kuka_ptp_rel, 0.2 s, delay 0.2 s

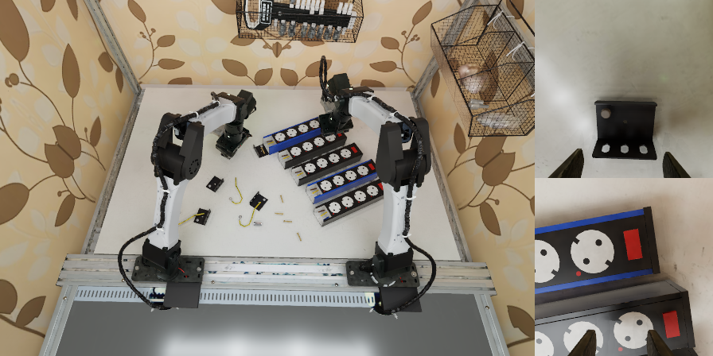R joints 15 123 99 -48 0 -1, 471 -182 75, 30 9 -95, 27 -96 0, 40. L joints -24 129 102 -61 -9 -82, 416 155 33, 9 14 -99, 86 -51 0, 64. Camera -184 17 884, 50 1 -87, 2 -100 0

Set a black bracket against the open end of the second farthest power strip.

R: PTP_REL {A1 0.06, A2 -0.05, A3 -0.21, A4 0.26, A5 0.10, A6 0.06}
R: GRIP(39.6)
L: PTP_REL {A1 0.00, A2 0.16, A3 -0.16, A4 0.30, A5 0.00, A6 0.00}
L: GRIP(64.3)
